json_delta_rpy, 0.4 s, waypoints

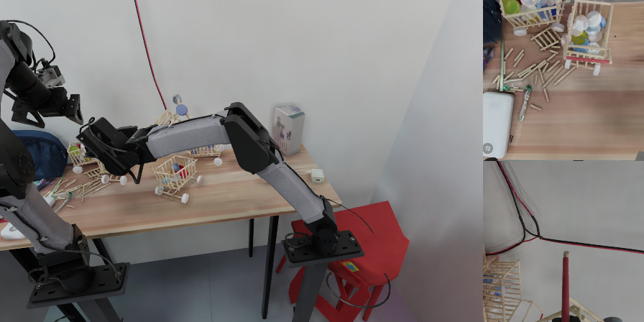R 301 172 230, 99 -5 -17, 17 8 98, 6. L 279 346 301, 46 -2 -89, -3 -100 1, 92. Camera -399 -19 610, 80 -13 -58, -16 -99 0

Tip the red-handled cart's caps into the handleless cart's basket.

{"right": {"position": {"x": 11.8, "y": -53.3, "z": 70.1}, "rotation": {"roll": 21.5, "pitch": 2.1, "yaw": -0.5}, "grip": 0.00}, "left": {"position": {"x": -0.1, "y": 0.0, "z": 0.1}}}
